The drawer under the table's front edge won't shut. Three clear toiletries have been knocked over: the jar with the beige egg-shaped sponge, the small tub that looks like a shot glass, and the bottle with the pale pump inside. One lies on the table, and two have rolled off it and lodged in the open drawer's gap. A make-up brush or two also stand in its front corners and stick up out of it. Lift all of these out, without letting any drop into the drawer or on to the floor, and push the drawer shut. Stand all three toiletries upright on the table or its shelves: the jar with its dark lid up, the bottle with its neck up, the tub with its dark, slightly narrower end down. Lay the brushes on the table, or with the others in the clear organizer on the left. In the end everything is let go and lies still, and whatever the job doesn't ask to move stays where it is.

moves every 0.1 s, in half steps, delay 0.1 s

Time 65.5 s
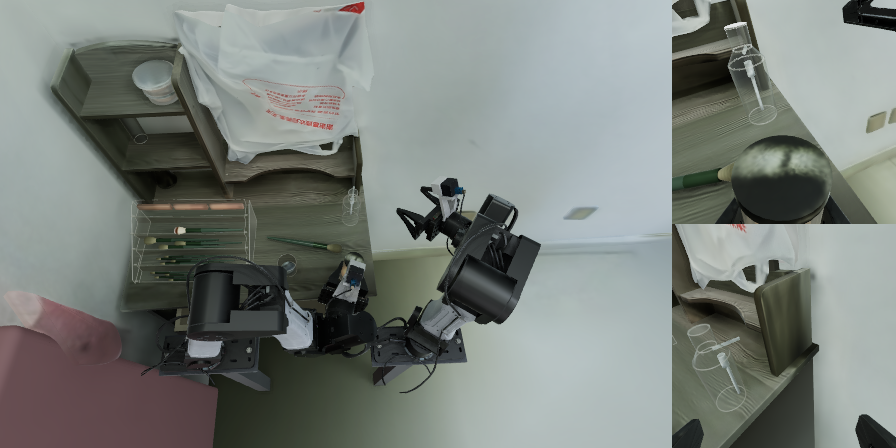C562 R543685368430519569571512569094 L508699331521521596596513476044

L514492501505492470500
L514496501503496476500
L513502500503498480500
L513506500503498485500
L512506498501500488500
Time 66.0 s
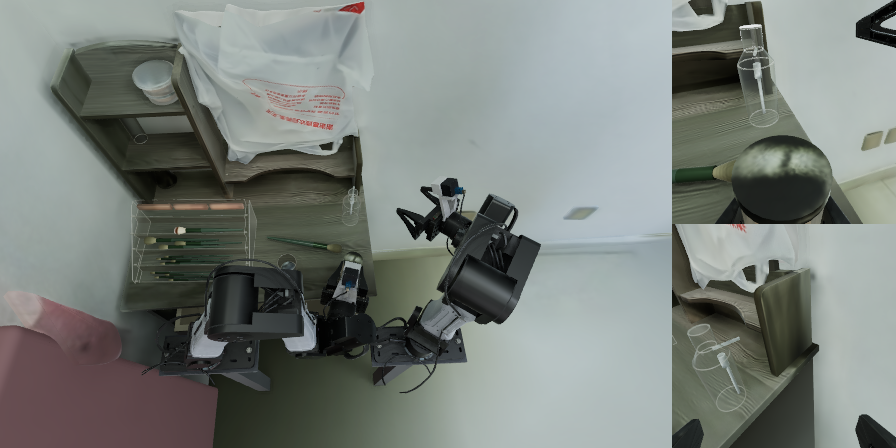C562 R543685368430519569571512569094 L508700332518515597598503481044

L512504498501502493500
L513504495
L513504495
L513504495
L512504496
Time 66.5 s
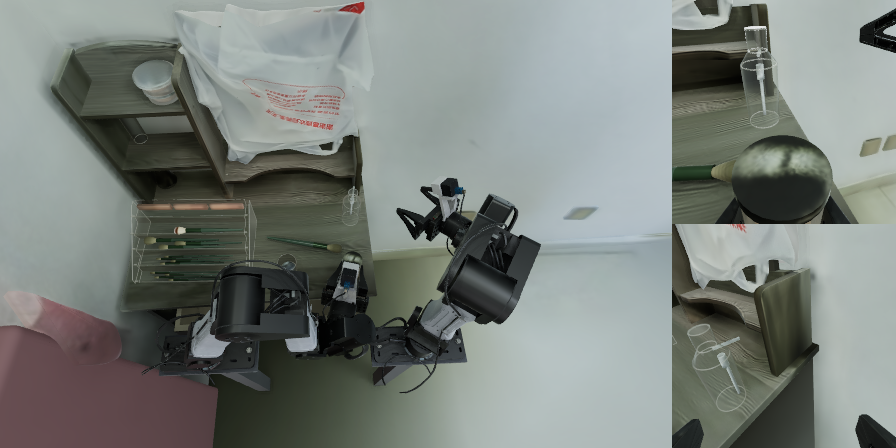C562 R543685368430519569571512569094 L509700332518514597598500482044

L512504496
L512504496
L512504496
L512504496
L512504496
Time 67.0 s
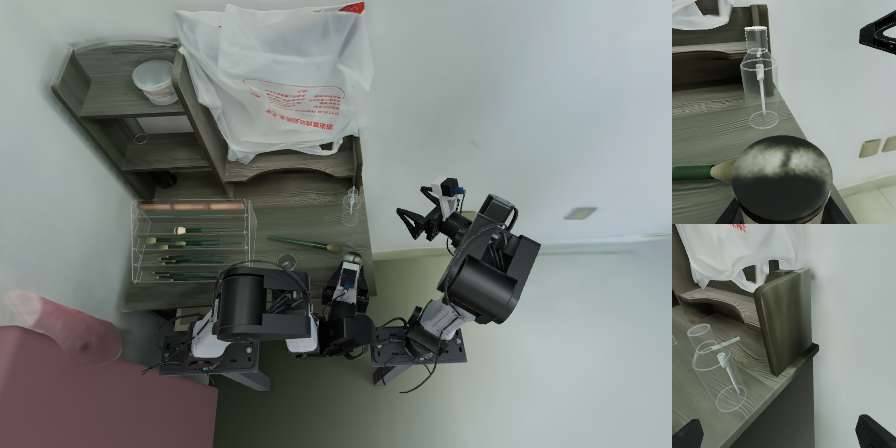C562 R543685368430519569571512569094 L509700332518513598598499482044

L510504497
L506504499
L504504498
L504504498
L504504498
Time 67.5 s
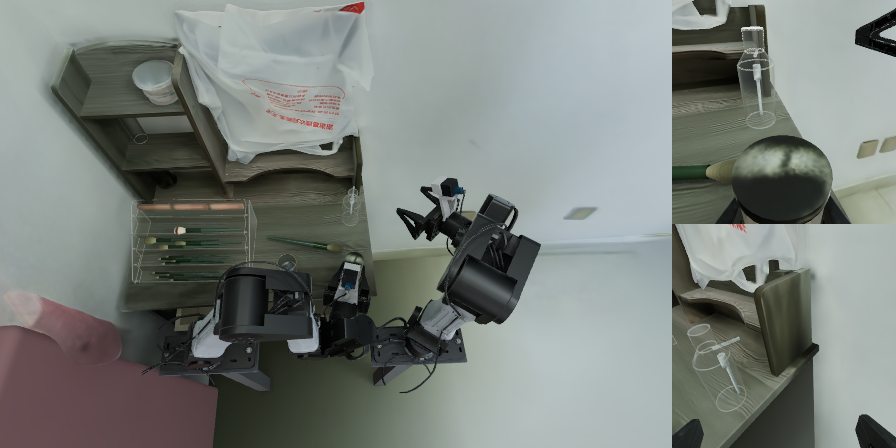C562 R543685368430519569571512569094 L510700331518513597598499482044

L504504498
L504504498
L504504498
L504504498
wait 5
L502502499498502501521
L502502499498502501521
L498500501500498500512
L493496504
L491494505502494499500
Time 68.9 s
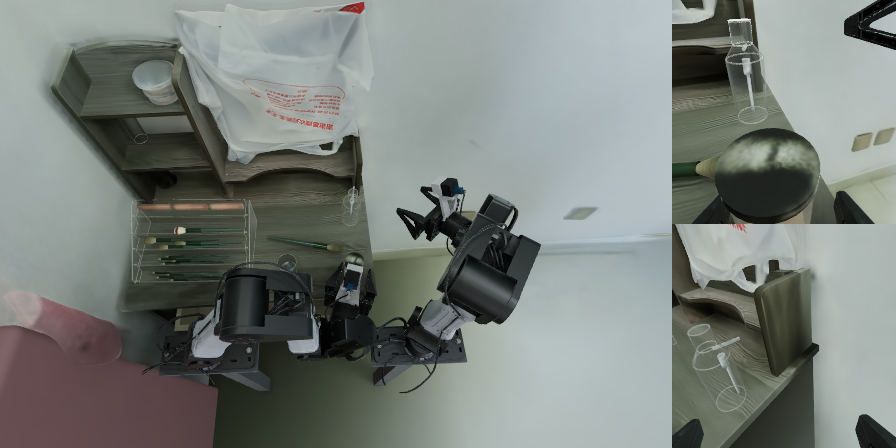C562 R543685368430519569571512569094 L511701331522515596598500478064

L491492505501494497500
L490486494503494496500
L487480484502494495500
L484470470503492494500
L477458465505490493500
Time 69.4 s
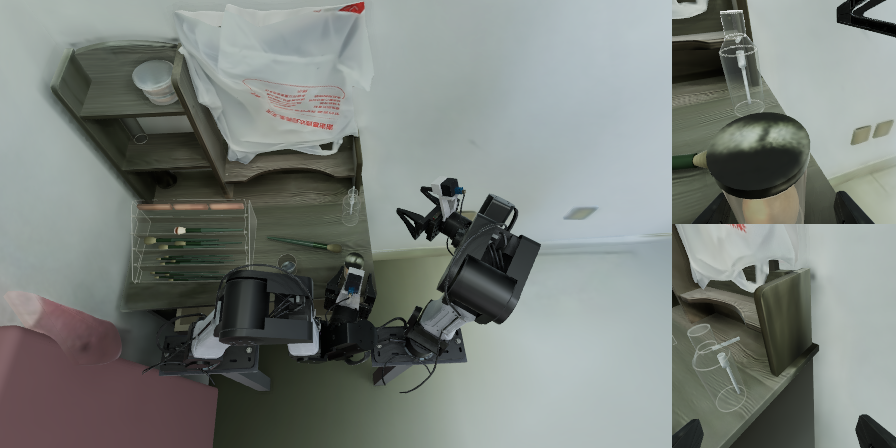C562 R543685368430519569571512569094 L511703328524517596597502476064

L470454461504490495500
L465460464504492500500
L461472469502498512495
L456486473501506524495
L459496474501512531492
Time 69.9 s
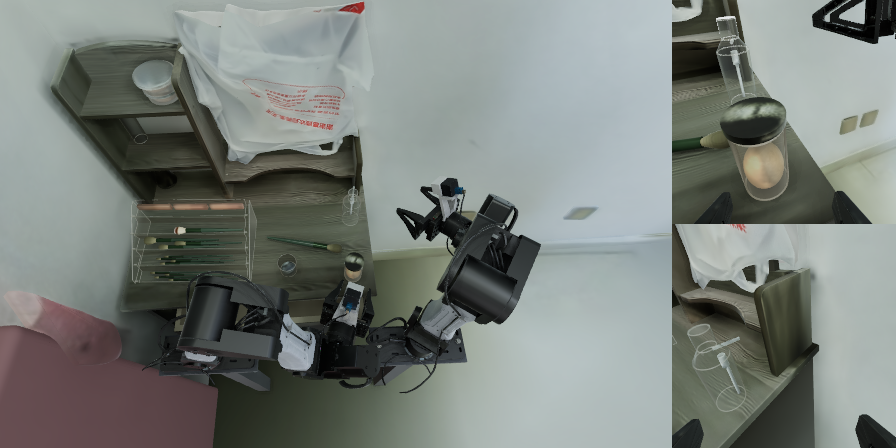C562 R543685368430519569571512569094 L511699319528520594596503471062

L461506473498518535492
L466518470497524538492
L471522470496526539492
L474532468496528539492
L477536465495530537492
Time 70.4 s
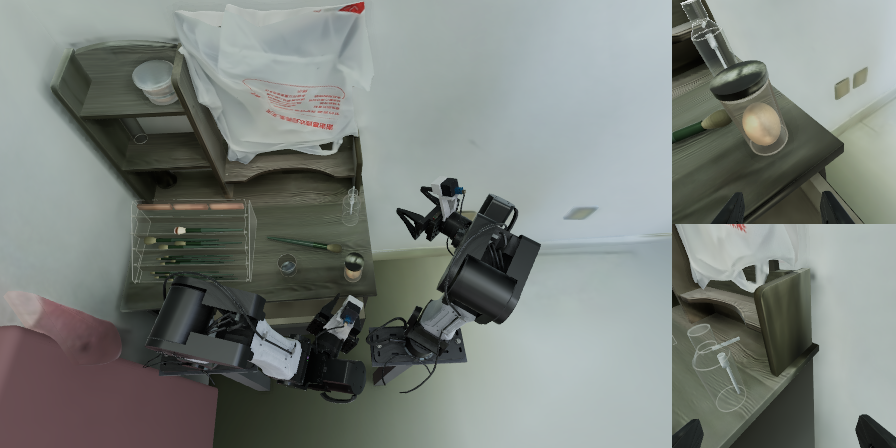C562 R543685368430519569571512569094 L506703311538532587586523454046

L478548462495530537492
L477556460494532535492
L479564464494530532492
L476576467496528531492
L485550481499518519492
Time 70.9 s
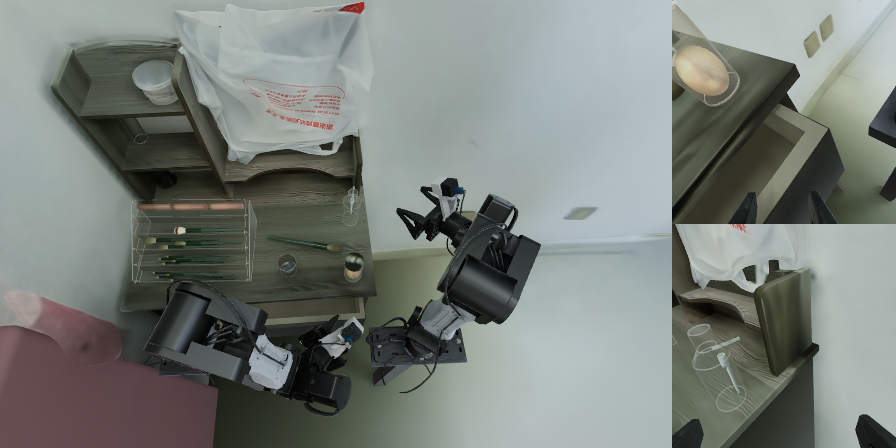C562 R543685368430519569571512569094 L503715302546548575566538435031

L493532499498512510492
L487534518498508508492
L490520541501502502492
L497506554503500496492
L505490561504500491492
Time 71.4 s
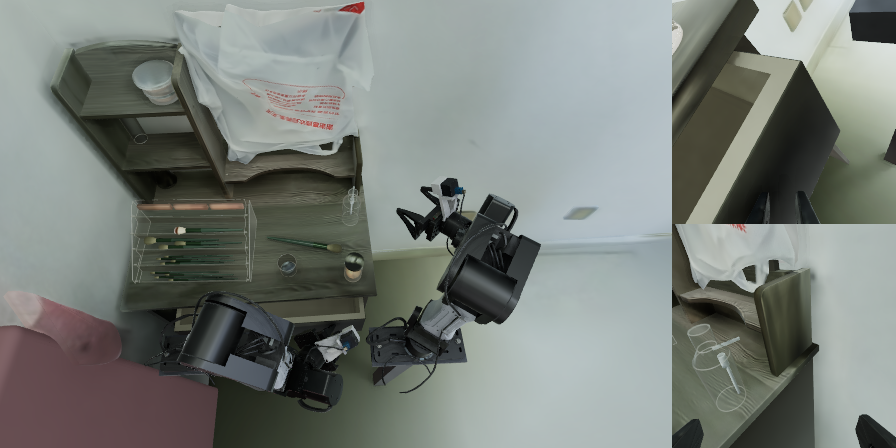C562 R543685368430519569571512569094 L500725302547556568554543428016

L502482569507498492494
L497478576510494493495
L496476574512494493495
L497476558512494493495
L498476551512494493500
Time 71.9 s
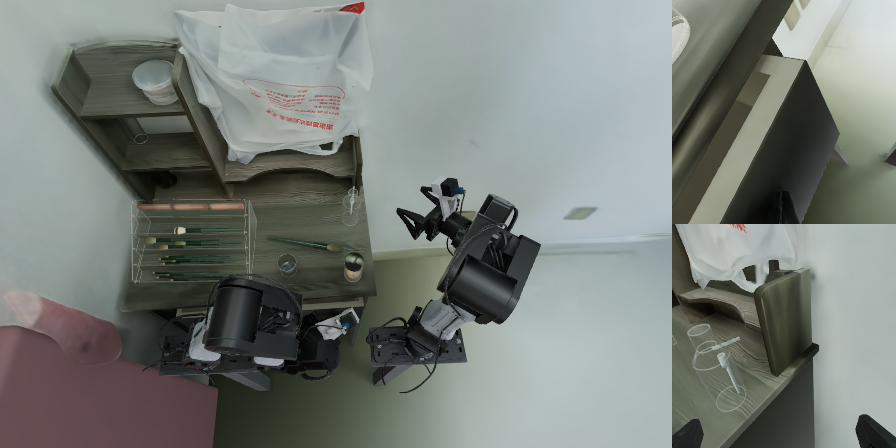C562 R543685368430519569571512569094 L500727311548558566554540426000

L497476549510494493500
L497476549510492493500
L493474551510490493506
L493474542511490492500
L494474540511490492500
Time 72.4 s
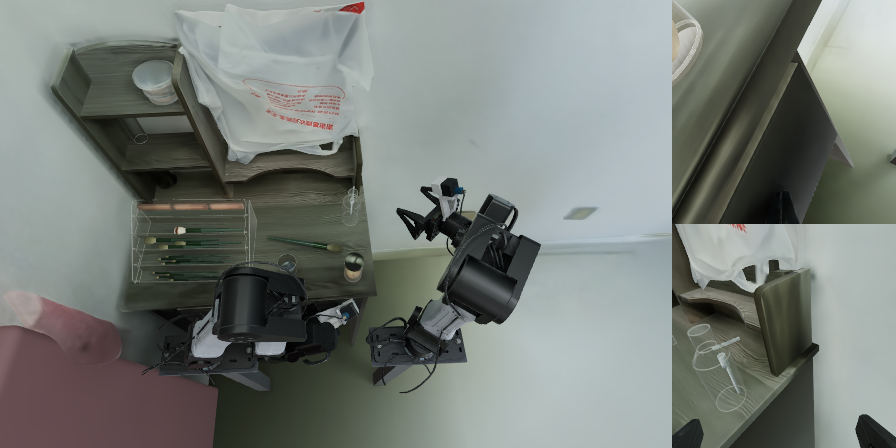C562 R543685368430519569571512569094 L500727316549558564552540424000

L492474540511488492500
L492474545511488492500
L490474546511486492500
L492474540511486492500
L490474537511486492500
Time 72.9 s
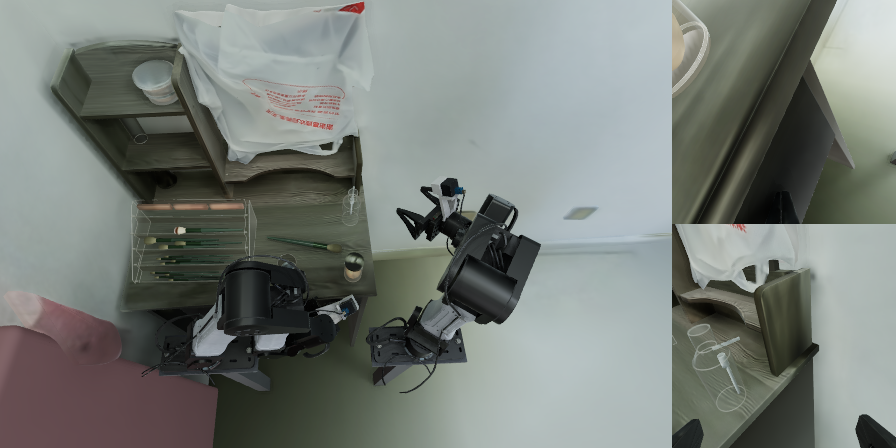C562 R543685368430519569571512569094 L501727318551559563550539423000

L490474537512486493500
L490474537512484493500
L490474537512484493500
L490474537512484493500
L490474537512484493500
L490474537512484493500
L491472518512484493500
L493470499512484493500
L494466472512484493514
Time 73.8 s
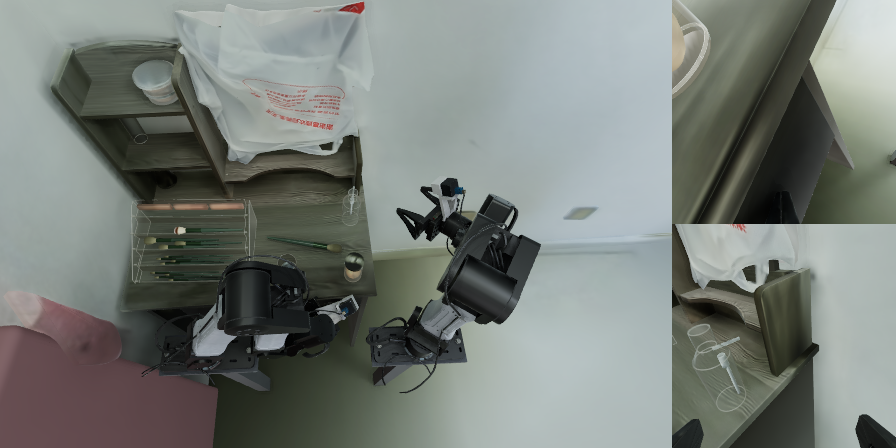C562 R543685368430519569571512569094 L500727318551558564550540423000

L499460451510484493511
L497464472509482491506
L487464484508478494529
L477468490509478495530
L481466490509480495516
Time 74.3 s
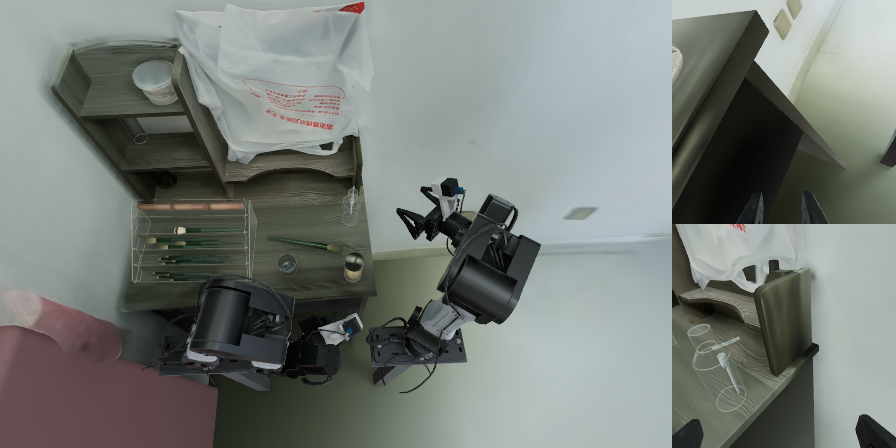C562 R543685368430519569571512569094 L503724308552557564550541423025

L490464489508482494534
L487466498508482494534
L487466500508482494517
L488466499510486493500
L492468506510486493500
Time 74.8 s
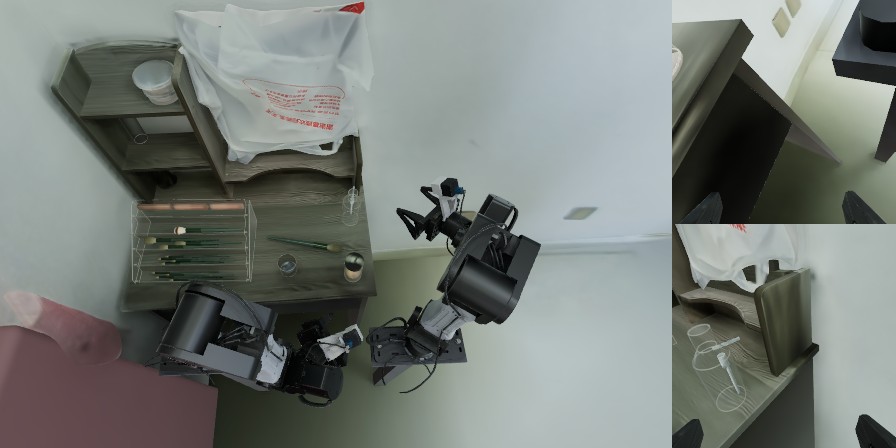C562 R543685368430519569571512569094 L502721300550557565551541424074

L493468508510486493520
L495466507509486491520
L499464503511488490511
L499462503510488488500
L498466508510488488500
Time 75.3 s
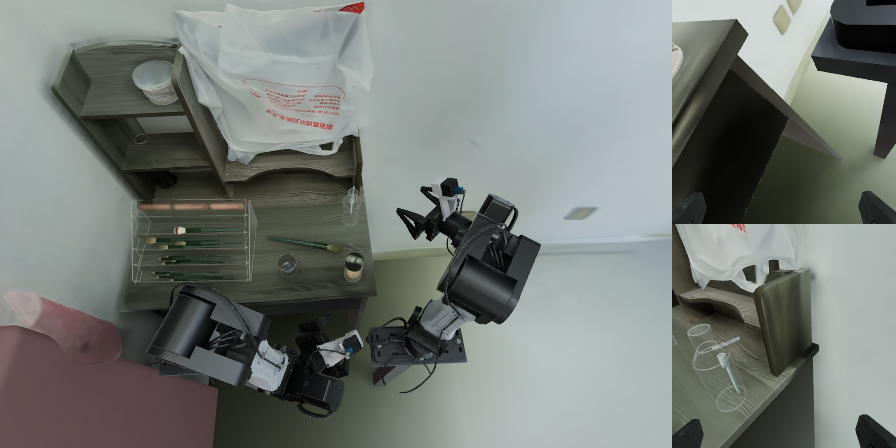C562 R543685368430519569571512569094 L501720297549558565551542425094

L499466514508488489500
L499468519508488489500
L502468517510490488500
L504468516510490488500
L505470518510490488500
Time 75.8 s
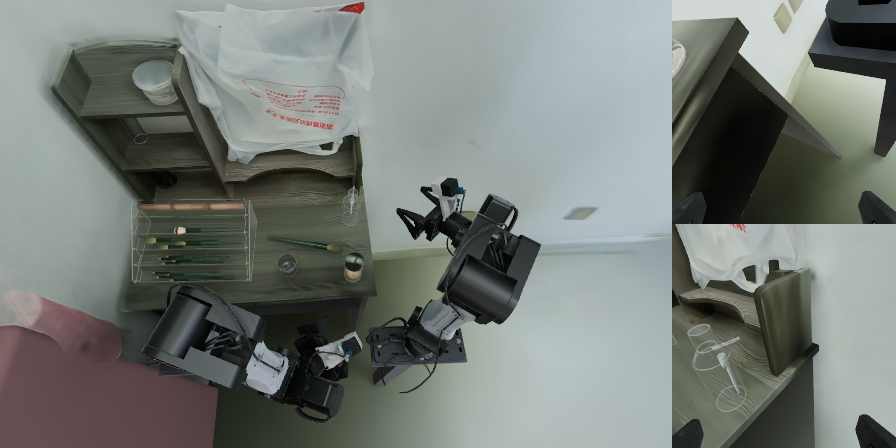C562 R543685368430519569571512569094 L501720297548558566552542426094

L504470516510490488500
L504470516510490488500
L502470517510490488500
L504470516510492488500
L504470516510492488500
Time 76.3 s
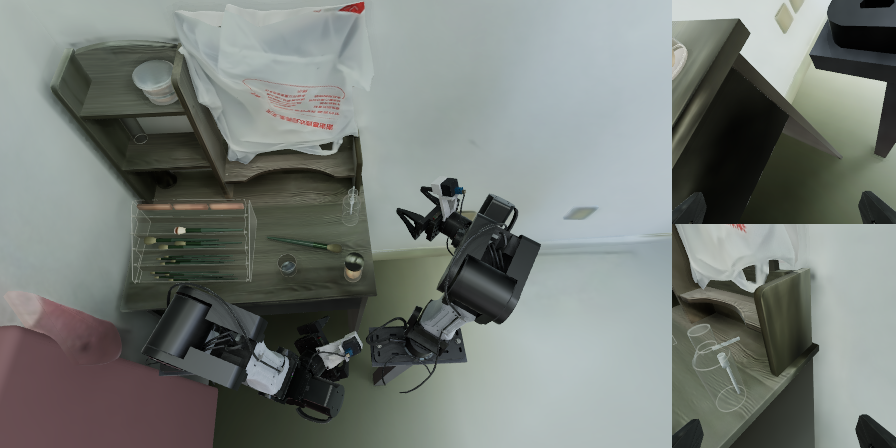C562 R543685368430519569571512569094 L501720297547558566552542426094

L504470516510492488500
L504470516510492488500
L504470516510492488500
L504470516510492488500
L503474514508492489500
L502482512505494493500
L500490509504496495500
L498494505
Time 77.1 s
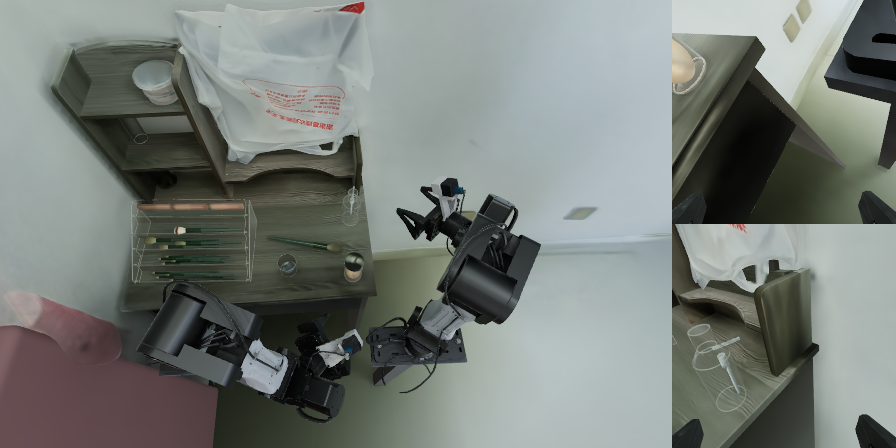C562 R543685368430519569571512569094 L501717298548554569555542428094

L498494505
L497496504
L499496503
L499496503
L498496505
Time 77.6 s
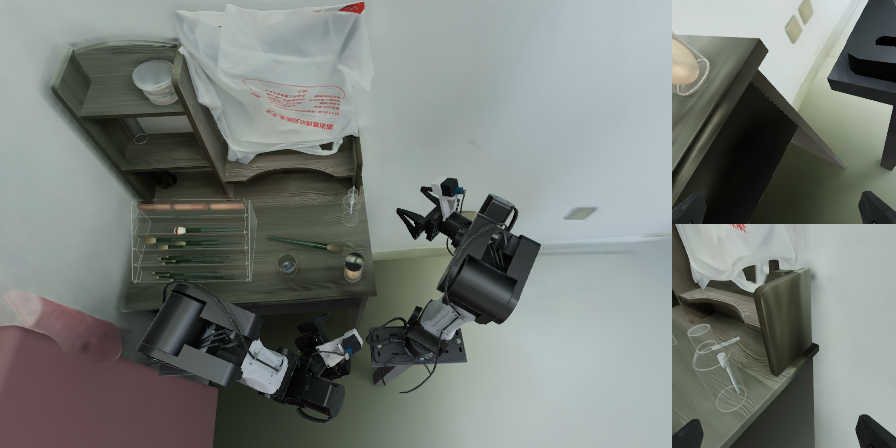C562 R543685368430519569571512569094 L501717298548553570556543429094

L498498505
L499498503
hold
L499498503
L498498505
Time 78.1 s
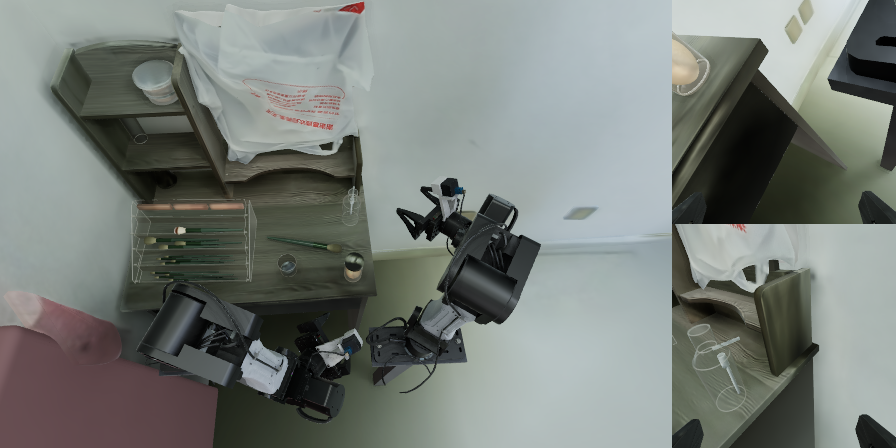C562 R543685368430519569571512569094 L501717298548553570556543429094

L499498503
L499498503
L499498503
L498498505
L497498504
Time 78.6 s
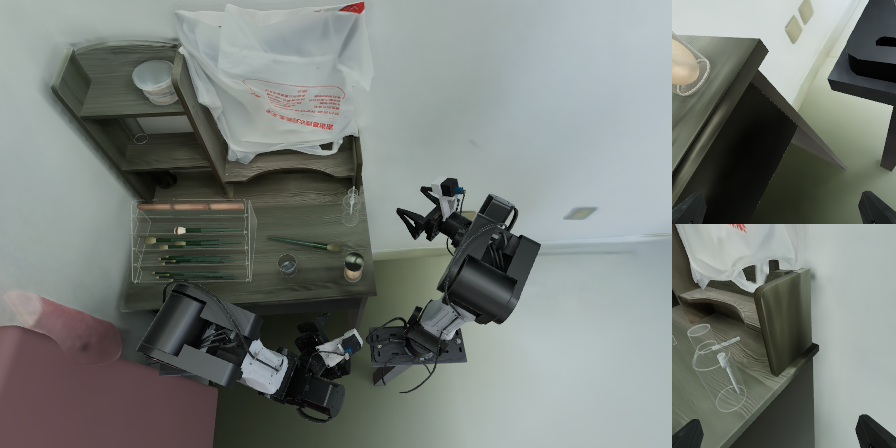C562 R543685368430519569571512569094 L501717298548553570556543429094

L499498503
L499498503
done
